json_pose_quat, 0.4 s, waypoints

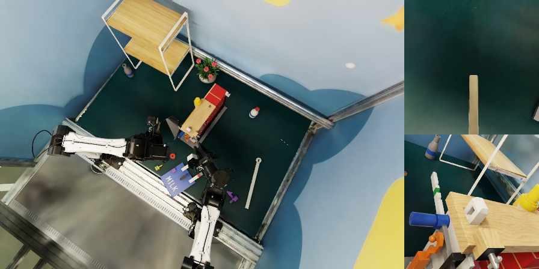R 271 -109 212, 49 86 -17, 80 -35 49, 19. L 234 102 143, 59 26 -76, 38 -92 -2, 13. Camera 183 -180 1007, 18 11 -98, 53 -84 1
{"right": {"position": [0.271, -0.109, 0.212], "rotation": [0.169, -0.539, -0.543, -0.621], "gripper": 0.019}, "left": {"position": [0.234, 0.102, 0.143], "rotation": [0.076, -0.921, -0.181, -0.338], "gripper": 0.013}}

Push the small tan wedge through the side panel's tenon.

{"right": {"position": [0.278, -0.115, 0.198], "rotation": [0.195, -0.482, -0.576, -0.631]}, "left": {"position": [0.223, 0.034, 0.188], "rotation": [0.029, -0.931, -0.061, -0.360], "gripper": 0.000}}
